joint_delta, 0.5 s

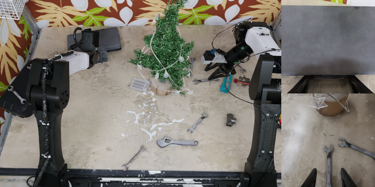R joints -4 140 121 -81 -38 -107, 442 -232 50, -11 63 -77, 99 17 -1, 40. L joints -8 131 90 -6 -13 -16, 577 254 16, 68 13 -72, 19 -98 0, 63. Camera -119 1 853, 50 5 -86, 2 -100 -4

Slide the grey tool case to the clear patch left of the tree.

R500500500500500500499 L503493493505507512481
